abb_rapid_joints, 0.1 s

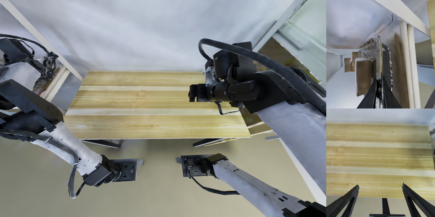R joints 13 68 71 -60 8 11, 293 -184 243, 56 0 -83, 0 -100 0, 91. L joints 36 132 118 -19 -17 66, 500 647 200, 49 71 -51, -9 -54 -84, 10. Camera 56 3 567, 47 -5 -88, -5 -100 3
T_ROB_R: MoveAbsJ [13.1,68.3,70.9,-59.7,7.6,11.0], vmax, fine, tool0;
T_ROB_R: g_MoveTo 91.3;
T_ROB_L: MoveAbsJ [35.7,132.2,118.4,-18.8,-16.8,66.2], vmax, fine, tool0;
T_ROB_L: g_MoveTo 10.0;

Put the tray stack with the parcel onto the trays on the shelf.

T_ROB_R: g_MoveTo 91.6;
T_ROB_L: MoveAbsJ [36.3,132.0,121.0,-19.2,-19.8,66.6], vmax, fine, tool0;
T_ROB_L: g_MoveTo 0.0;
